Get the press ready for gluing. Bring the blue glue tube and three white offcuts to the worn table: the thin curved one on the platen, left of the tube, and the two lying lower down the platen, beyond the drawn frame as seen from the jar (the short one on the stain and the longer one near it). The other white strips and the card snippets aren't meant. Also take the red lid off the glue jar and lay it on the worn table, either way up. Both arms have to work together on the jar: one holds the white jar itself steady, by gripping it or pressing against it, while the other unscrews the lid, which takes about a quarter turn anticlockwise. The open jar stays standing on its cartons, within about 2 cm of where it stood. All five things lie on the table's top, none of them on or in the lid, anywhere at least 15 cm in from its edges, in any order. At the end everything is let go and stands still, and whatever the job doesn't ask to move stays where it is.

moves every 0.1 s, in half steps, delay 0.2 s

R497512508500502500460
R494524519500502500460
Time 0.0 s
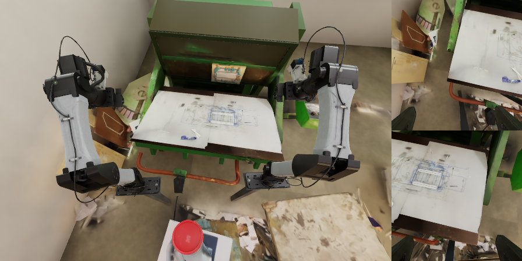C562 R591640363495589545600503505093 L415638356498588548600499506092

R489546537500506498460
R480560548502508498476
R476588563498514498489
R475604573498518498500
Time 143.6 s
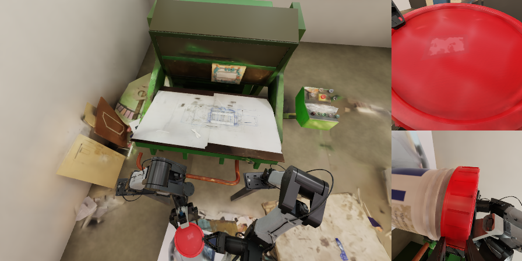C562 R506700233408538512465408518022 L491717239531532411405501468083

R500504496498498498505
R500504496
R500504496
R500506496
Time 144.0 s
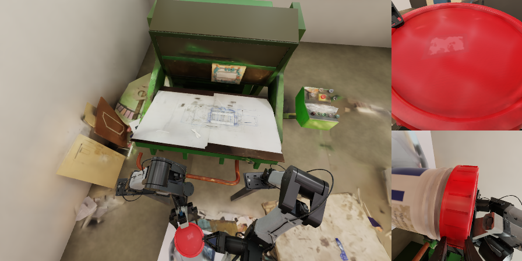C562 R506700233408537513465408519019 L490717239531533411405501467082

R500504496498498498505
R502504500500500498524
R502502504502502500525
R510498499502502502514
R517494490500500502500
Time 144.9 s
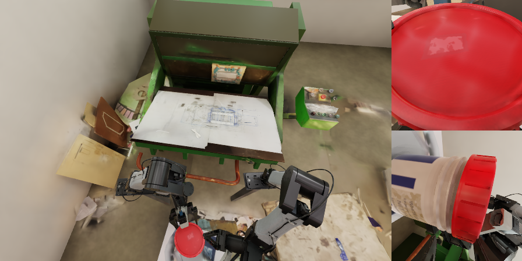C562 R509702235412543518459410513042 L490717240531533411406501467081

R475472444474558519500
R459478450464554527500
R463486467468536527500
R466494483476522524500
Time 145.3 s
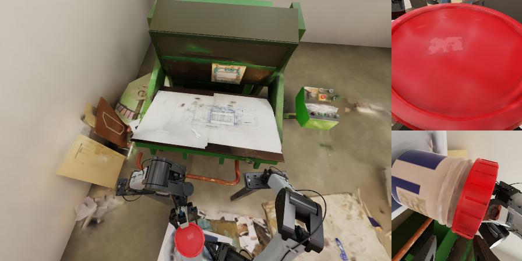C562 R509700229422547542456412516042 L490717240531533411406501467081

R475496492490512517500
R481498494497504510500
R487498489501500510500
R491496489503498508500
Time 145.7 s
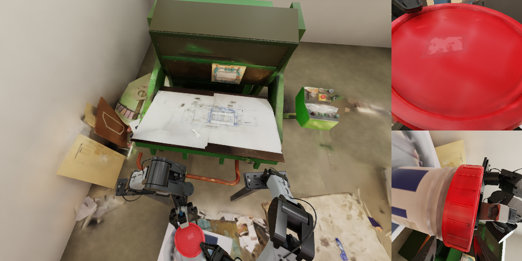C562 R505700228426546548466412532043 L490717240531533411406501467081

R493496487503498508500
R493496487503496508500
R493494487503496508500
R495494488505496508500
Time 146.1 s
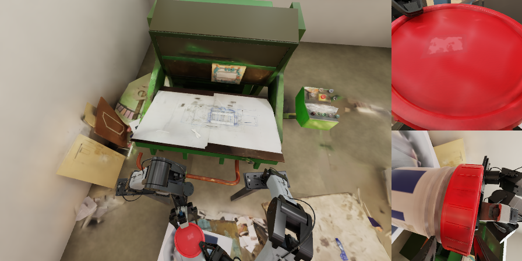C562 R504700229426546549467412533043 L490717239531532411405501467081

R495494488505496506500
R497494490505498506500
R497494494
R498494496
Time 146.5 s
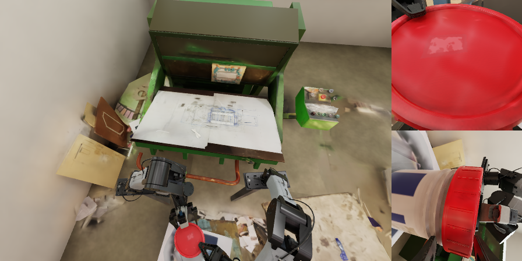C562 R504700228425545549468411533043 L490717239531532411405502468081

R500496500
R498496500
R500496500
hold
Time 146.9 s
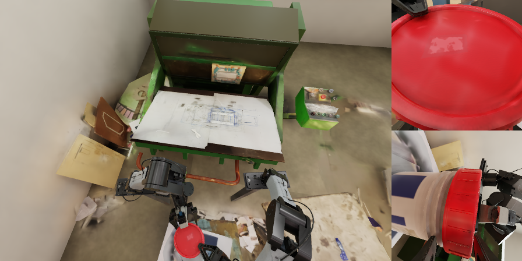C562 R503700227424544549469411532043 L490716239531532410405502468081

hold
hold
hold
hold
R500500500500500500469
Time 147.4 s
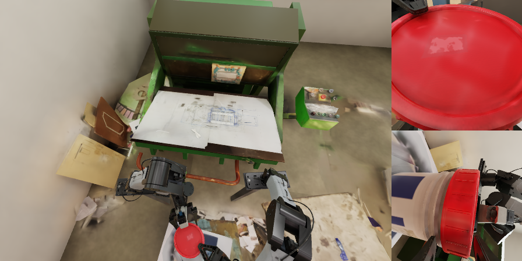C562 R503700227424543549470410532043 L490716239531532410405502468081

R500500500500500500469
R500500500500500500484
R500500500500500498484
R500500500500500498484
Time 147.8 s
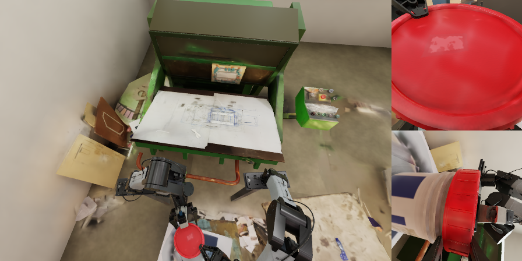C562 R503699227424543548470410532029 L490716239531532410405502468081

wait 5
R500496502
R500490502
R499480506
R497470508
R497466508
R497462510
R497464508
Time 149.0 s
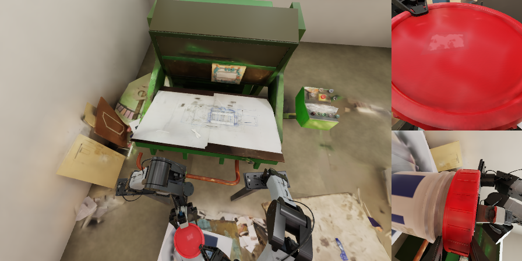C562 R504699227424543549469410530029 L490716239531532410405501468081

R497466508
R497470508
R497472508494500503490
R497472508494500503490
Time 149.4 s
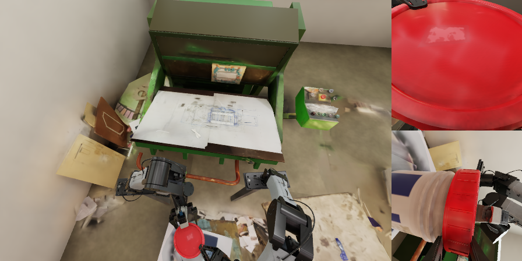C562 R504698227424543549468410529029 L490716239531532410405501468081

R499472508
R499480508
R501490506
R503500506
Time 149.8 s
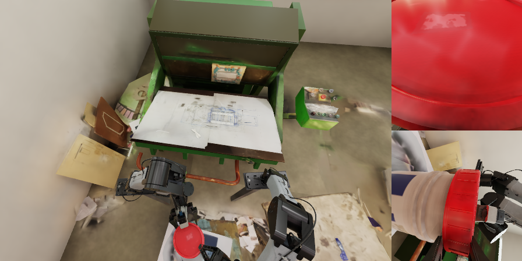C562 R503695227424544548469410531029 L490716239531532410405502468081

R502504504
R502506502
R502506502
R502506502
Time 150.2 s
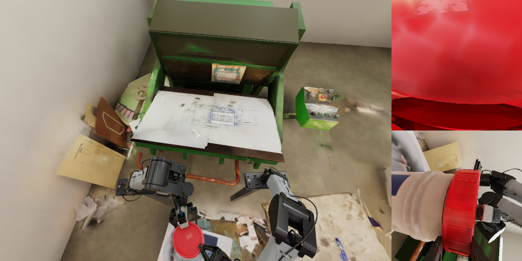C562 R503694228424543548469410532029 L490716239531532410405502468081

R502504502
R502504502
R500504502
R500504502
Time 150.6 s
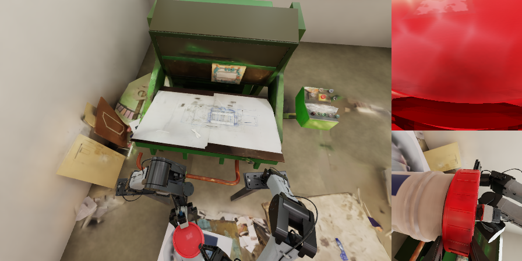C562 R503694228423543548470410532029 L490717239531532410405502468081

R500504502
L501498508500502502514
L502496518502502502512
L495484533502504504507
L486478547502504504500
R500492500 L481458552500504498500
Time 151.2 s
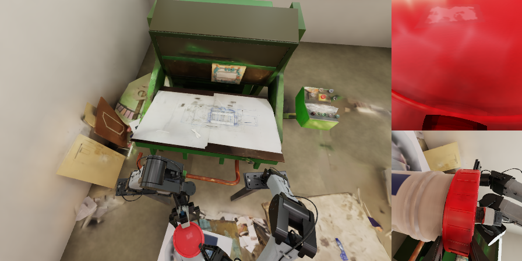C562 R503694228423542548470410531029 L491716241530533411405499468092

R498482502 L475446551497506492500
R505466506499500494490 L472442541495508486500
R511450509501500488490 L475442534494508482500
R529442513502500476490 L478454522494508482500
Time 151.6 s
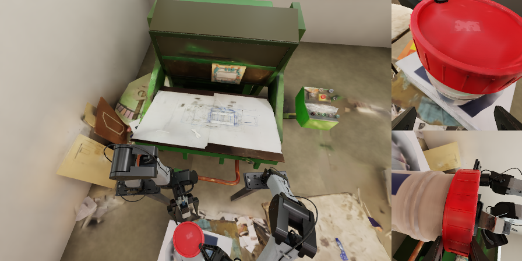C562 R503694229423542548469410530029 L489710250528537411406491466092

R543442512501498466490 L483466516494506482500
R554450517500498458490 L487482507495504488500
R558458515498498454490 L488494503495504494500
R548468520497500450490 L488500499
